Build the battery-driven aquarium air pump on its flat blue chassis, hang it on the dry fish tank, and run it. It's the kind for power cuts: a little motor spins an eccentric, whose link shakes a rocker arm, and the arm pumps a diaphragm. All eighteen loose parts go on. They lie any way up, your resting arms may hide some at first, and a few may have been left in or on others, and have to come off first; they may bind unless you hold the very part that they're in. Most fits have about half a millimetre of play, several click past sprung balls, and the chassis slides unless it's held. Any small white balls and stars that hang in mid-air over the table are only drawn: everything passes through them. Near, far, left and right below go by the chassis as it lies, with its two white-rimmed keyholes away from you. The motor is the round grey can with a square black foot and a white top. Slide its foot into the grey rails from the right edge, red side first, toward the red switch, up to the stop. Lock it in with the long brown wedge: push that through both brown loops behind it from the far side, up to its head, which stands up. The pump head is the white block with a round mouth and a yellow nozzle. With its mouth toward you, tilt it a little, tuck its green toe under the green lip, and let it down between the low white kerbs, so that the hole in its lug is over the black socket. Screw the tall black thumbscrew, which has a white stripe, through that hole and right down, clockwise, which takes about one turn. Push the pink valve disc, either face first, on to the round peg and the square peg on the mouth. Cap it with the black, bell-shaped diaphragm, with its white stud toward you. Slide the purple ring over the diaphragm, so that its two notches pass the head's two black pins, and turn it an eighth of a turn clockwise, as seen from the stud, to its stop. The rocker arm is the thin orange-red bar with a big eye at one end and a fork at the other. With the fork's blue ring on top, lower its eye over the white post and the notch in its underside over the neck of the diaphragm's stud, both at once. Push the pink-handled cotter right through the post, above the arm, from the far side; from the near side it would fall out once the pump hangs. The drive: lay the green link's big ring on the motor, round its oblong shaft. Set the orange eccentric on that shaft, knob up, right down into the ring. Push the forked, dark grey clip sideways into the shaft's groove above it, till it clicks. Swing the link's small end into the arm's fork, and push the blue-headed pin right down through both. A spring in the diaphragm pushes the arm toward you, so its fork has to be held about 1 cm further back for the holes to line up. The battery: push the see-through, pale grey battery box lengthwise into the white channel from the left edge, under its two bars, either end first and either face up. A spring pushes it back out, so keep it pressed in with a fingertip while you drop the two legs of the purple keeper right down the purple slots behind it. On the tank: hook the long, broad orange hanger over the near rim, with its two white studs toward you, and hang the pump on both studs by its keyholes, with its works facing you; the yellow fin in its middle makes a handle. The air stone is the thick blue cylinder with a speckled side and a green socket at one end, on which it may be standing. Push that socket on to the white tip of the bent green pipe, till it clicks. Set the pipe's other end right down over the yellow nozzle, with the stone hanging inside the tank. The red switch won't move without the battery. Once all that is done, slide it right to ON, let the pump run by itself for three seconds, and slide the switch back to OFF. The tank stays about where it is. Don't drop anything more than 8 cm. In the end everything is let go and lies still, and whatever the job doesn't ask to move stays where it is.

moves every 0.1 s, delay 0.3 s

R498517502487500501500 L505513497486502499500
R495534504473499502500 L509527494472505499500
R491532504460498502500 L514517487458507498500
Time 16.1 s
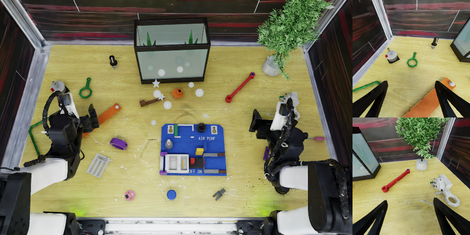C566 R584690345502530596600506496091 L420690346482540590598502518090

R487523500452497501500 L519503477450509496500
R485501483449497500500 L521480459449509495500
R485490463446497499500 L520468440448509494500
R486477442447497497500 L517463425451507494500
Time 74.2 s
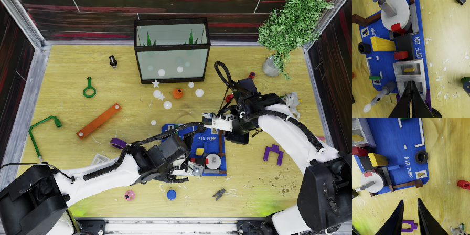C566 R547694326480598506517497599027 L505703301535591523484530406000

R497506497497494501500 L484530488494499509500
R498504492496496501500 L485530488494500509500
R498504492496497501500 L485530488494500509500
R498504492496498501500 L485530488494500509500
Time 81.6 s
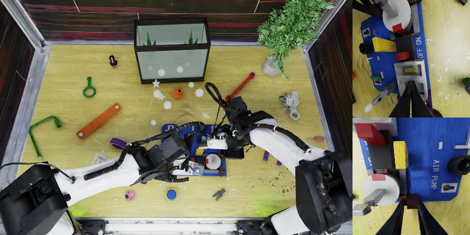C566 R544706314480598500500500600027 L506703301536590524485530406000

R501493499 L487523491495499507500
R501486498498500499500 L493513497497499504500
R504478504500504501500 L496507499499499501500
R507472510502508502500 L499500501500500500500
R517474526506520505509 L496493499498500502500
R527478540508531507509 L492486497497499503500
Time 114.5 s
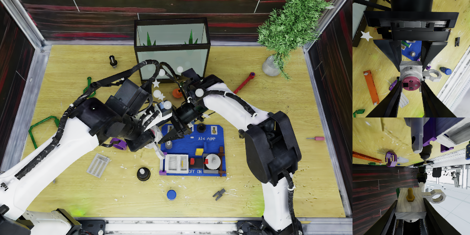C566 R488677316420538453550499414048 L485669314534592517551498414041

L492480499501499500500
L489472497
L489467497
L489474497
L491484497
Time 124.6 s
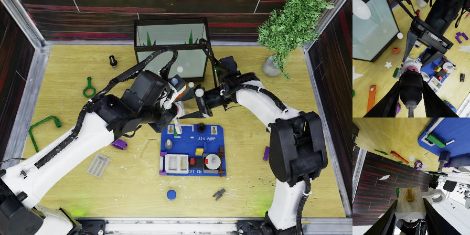C566 R506676338409537484529532410048 L499663331543580543568503427041

L499503499
L499503500
L499503500
L499503500
L499503500
L499503500
L499503500
L499503500
L499503499
L500503499
L501505500
L501507502499500499500
L502507503
L503508504
L504508505
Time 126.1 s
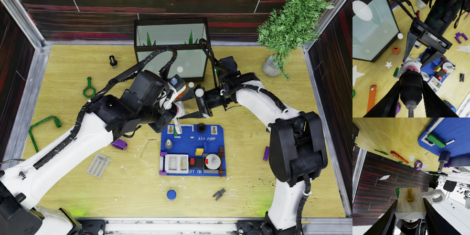C566 R506676338409537484529532410048 L499662331543579543568503427041

L504509504
L503509503
L502509503
L502508502
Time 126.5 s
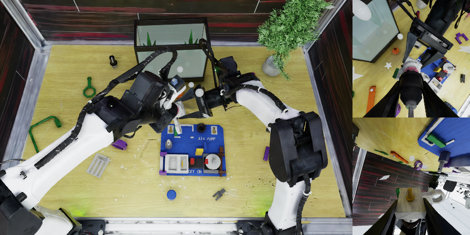C566 R506676338409537484529532410048 L499663331543579544568503427041

L502509502
L502509502
L501508502
L501505501
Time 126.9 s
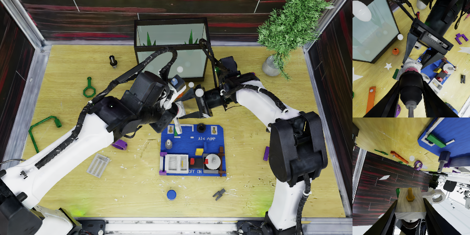C566 R506676338409537484529532410048 L500663332544578544568503427041

hold
hold
hold
hold
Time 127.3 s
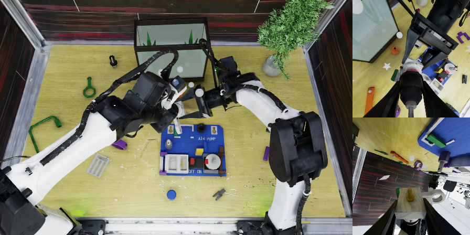C566 R506676338409537484529532410048 L500665332543579543568502427041

hold
L500502502500500498500
L501504503
L504504502
L507501501
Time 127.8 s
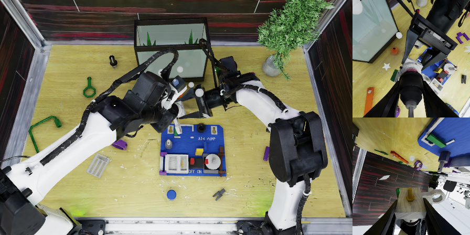C566 R506676338409537484529532410048 L500665332544579542568502427041

L507500500500500500500
L506498500500500501500
L504497500500500502500
L504497500500500503500
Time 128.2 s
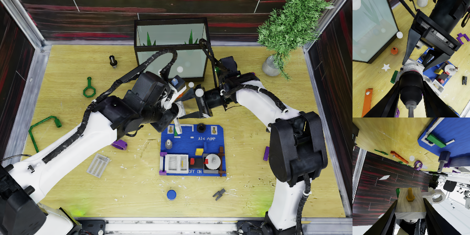C566 R506676338409538484529532410048 L500667333544579542569500427041

L503498499499499504500
L502498499499499504500
L501498499499499505500
L499497498500499505500
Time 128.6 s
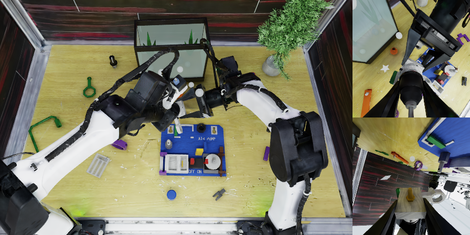C566 R506676338409538484529532410048 L501667333544579542569500427041

L499497498500499506500
L499497498500498506500
L499497498499498506500
L499498498499498506500
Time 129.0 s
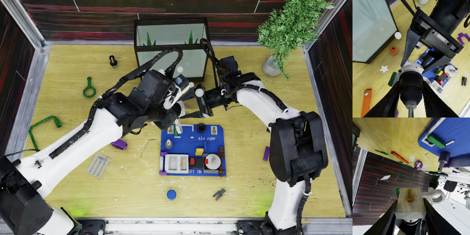C566 R506676338409537484529532410048 L502668334543581541569500428041

L498497498499498505500
L498497498500499505500
L498497498500499505500
L499497498500499506500
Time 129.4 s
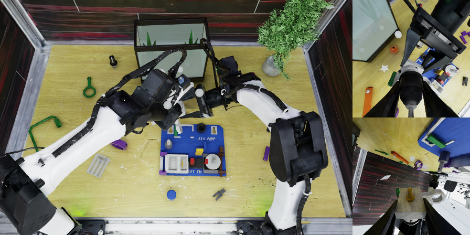C566 R506676338409537484529532410048 L502668334539582541570502428041

L499498499499499506500
L499500499499498505500
L499502500499499503500
L499503500
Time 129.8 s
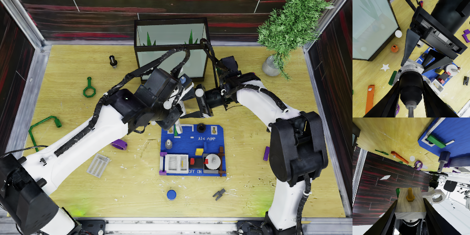C566 R506676338409537484529532410048 L502667334536584540570504429041

L499505502500499502500
L499506504
L499506504
L499505503
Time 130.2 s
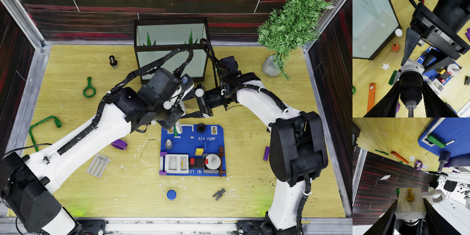C566 R506676338409537484529532410048 L502668334533585540571505430041

L499503502
L499502501
L498502501
L498502501
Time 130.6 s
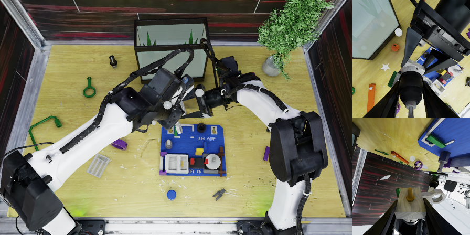C566 R506676338409537484529532410048 L503669334533586540571506430041

L498502502
L498502501
L499502501
hold
L499501501
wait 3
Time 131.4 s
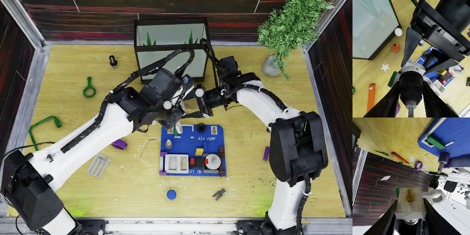C566 R506676338409538484529532410048 L503669334532586540571506430041

hold
L499501500500500500514
L499501500500500500512
L500501499500500500508
hold
